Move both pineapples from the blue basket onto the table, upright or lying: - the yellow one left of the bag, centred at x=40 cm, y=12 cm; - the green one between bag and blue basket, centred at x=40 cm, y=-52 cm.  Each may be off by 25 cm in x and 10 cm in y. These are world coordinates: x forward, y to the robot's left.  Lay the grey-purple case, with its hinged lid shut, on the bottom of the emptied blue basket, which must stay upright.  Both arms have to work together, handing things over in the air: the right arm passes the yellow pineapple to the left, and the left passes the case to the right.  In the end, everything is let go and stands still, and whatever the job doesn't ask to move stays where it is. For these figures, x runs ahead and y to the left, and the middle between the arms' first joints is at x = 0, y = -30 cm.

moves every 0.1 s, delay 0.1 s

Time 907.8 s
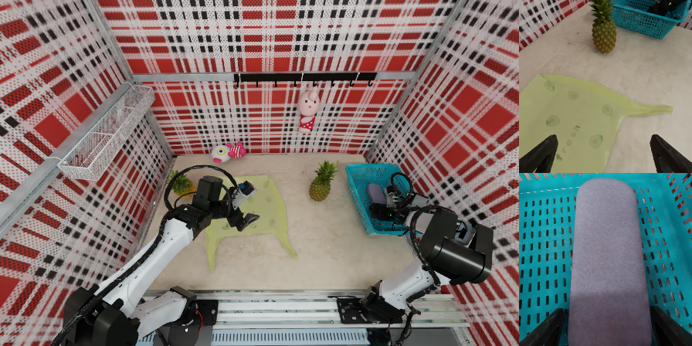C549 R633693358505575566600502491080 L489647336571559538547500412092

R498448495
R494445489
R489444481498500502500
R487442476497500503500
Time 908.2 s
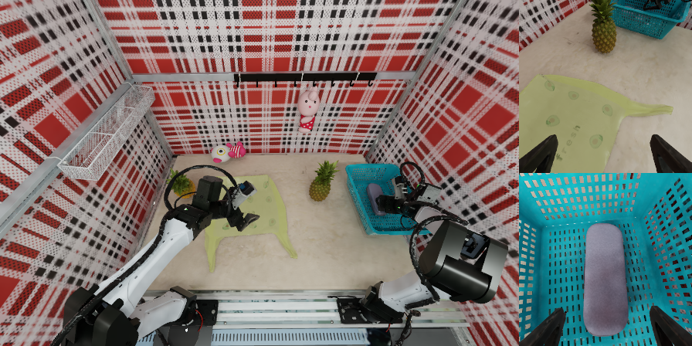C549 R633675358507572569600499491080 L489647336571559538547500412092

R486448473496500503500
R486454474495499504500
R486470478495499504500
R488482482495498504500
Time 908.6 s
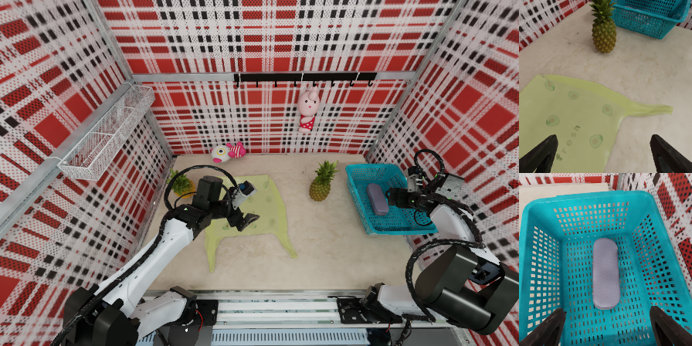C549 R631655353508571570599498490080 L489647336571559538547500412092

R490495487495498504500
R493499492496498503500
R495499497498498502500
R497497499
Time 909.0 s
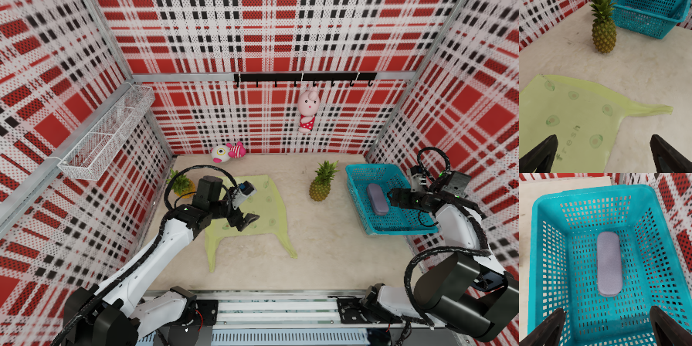C549 R629653349506574567599501490080 L489647336571559538547500412092

R498496500
R498495501
R498495501
R498495502
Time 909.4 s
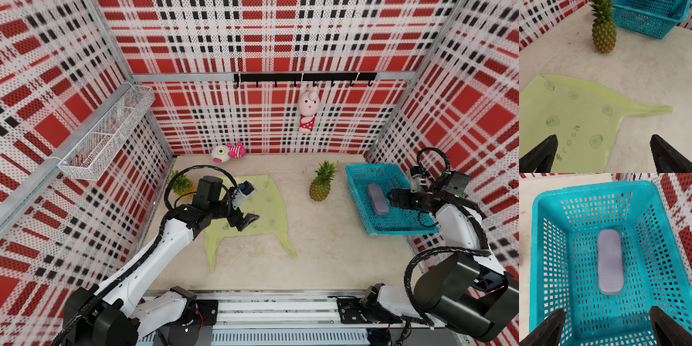C549 R628653348506575566599501490080 L489647336571559538547500412092

R499495502
R499495502
R499495502
R499495502
R498495502
R498496501
R498499501
hold
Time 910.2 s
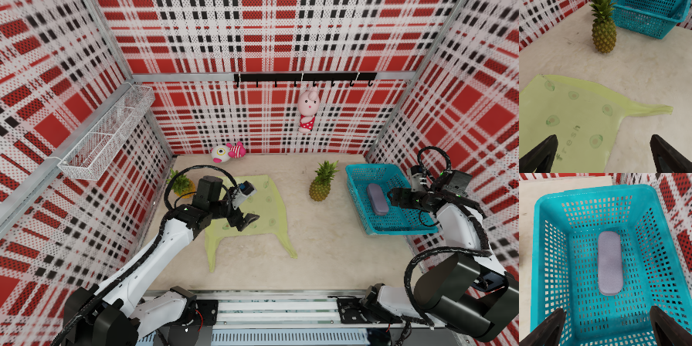C549 R628652349506575566600501491080 L489647336571559538547500412092

hold
hold
hold
hold
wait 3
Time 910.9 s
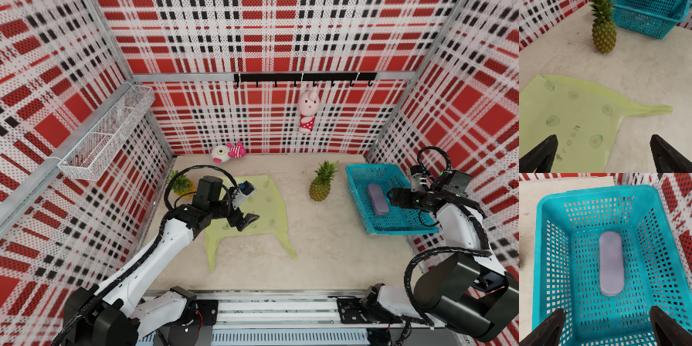C549 R628652349505574567600501491080 L489647336571559538547500412092

hold
hold
hold
hold
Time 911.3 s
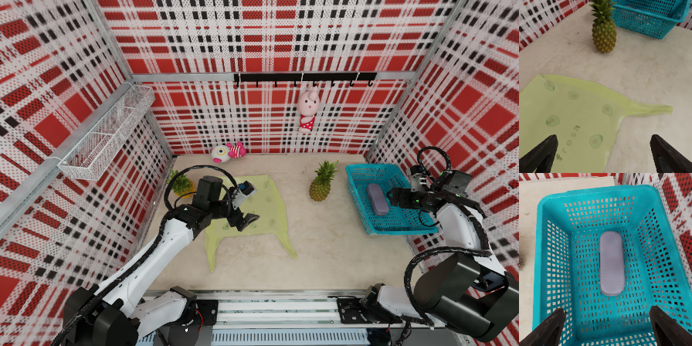C549 R628652349504574567600502492080 L489647336571559538547500412092

hold
hold
hold
hold
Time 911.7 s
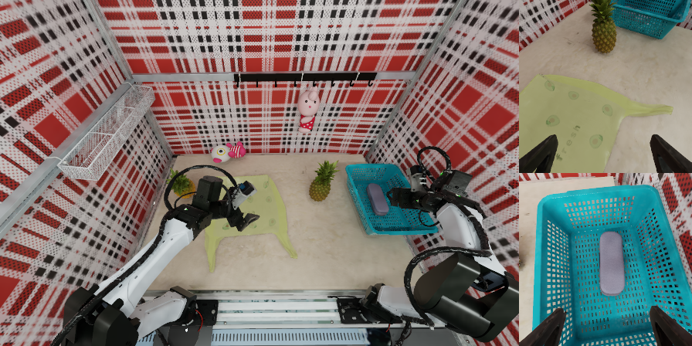C549 R628652349504574567600502492080 L489647336571559538547500412092

done
